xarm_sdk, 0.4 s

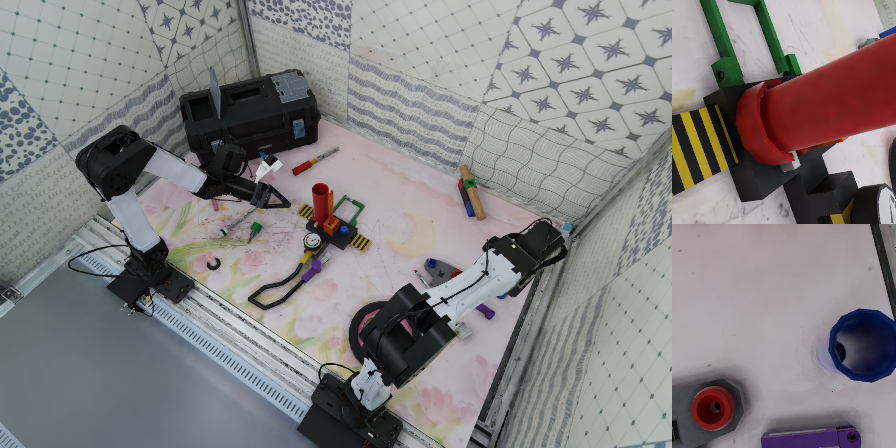R 399 -432 167, 50 -1 -87, -20 -97 -11, 54. L 332 132 80, 38 -83 -40, -37 -53 76, 70. Camera -131 -339 964, 46 30 -84, 54 -84 0
right.set_servo_cartesian([399.3, -431.5, 167.2, -173.0, -29.2, -15.3])
right.set_gripper_position(507)
left.set_servo_cartesian([331.6, 131.9, 80.4, 117.4, -30.8, 9.8])
left.set_gripper_position(652)

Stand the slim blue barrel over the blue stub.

right.set_servo_cartesian([419.4, -455.6, 179.1, -174.7, -33.4, -17.5])
right.set_gripper_position(502)
left.set_gripper_position(658)
